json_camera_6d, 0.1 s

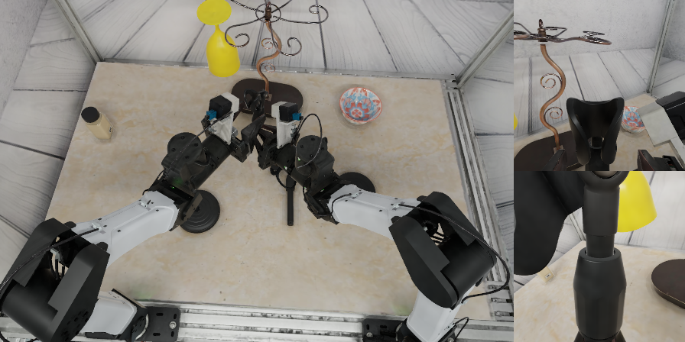R -4 -97 761, -67 -62 41, 72 -39 58, 16. L -14 -120 686, 63 -71 32, 78 54 -32, 52. Camera 829, 1 -42 -91
{"right": {"position": [-0.004, -0.097, 0.761], "rotation": [0.197, -0.682, -0.704, 0.717, -0.391, 0.578], "gripper": 0.016}, "left": {"position": [-0.014, -0.120, 0.686], "rotation": [-0.051, -0.445, -0.894, 0.778, 0.544, -0.315], "gripper": 0.052}}

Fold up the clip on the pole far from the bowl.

{"right": {"position": [-0.003, -0.103, 0.750], "rotation": [0.215, -0.651, -0.728, 0.710, -0.408, 0.574], "gripper": 0.000}, "left": {"position": [-0.017, -0.121, 0.686], "rotation": [-0.059, -0.446, -0.893, 0.789, 0.527, -0.316], "gripper": 0.051}}
